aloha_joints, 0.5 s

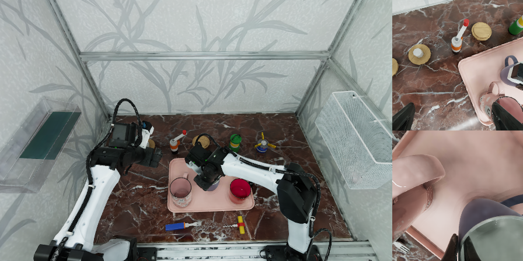R joints 52 112 88 -53 2 4, 265 20 84, 15 15 -98, 73 -69 1, 6. L joints -6 69 70 -52 8 7, 316 235 241, 58 -23 -78, -33 -94 3, 96. Camera -116 57 889, 64 -1 -77, -1 -100 0
[-0.113, 1.211, 1.223, -0.899, 0.142, 0.126, 1.00, 0.901, 1.956, 1.537, -0.922, 0.033, 0.069, 0.06]

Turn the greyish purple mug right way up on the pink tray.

[-0.113, 1.211, 1.223, -0.897, 0.143, 0.126, 0.96, 0.901, 1.961, 1.538, -0.914, 0.027, 0.069, 0.00]
